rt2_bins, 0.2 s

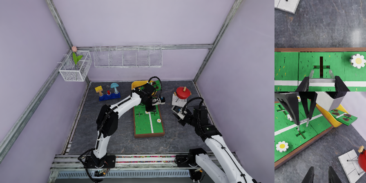R 262 -204 185, 70 48 -53, 70 -60 38, 20. L 327 -76 134, 6 -53 -84, -100 -5 -4, 38. Camera -118 54 877, 64 0 -77, -1 -100 -1

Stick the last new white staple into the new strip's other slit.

0 129 120 130 131 145 108 201 128 128 127 128 128 128 164
